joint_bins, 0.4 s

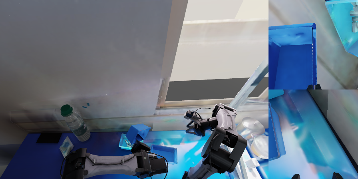R joints -36 96 76 -83 -37 -100, 267 -369 160, 21 61 -77, 88 -46 -12, 38. L joints -84 115 94 -68 -61 39, 190 -59 175, 87 9 -48, -43 59 -68, 3. Camera -109 -50 892, 70 0 -71, -3 -100 -2

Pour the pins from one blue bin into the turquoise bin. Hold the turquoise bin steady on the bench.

129 128 129 128 129 129 108 136 131 144 144 184 142 0
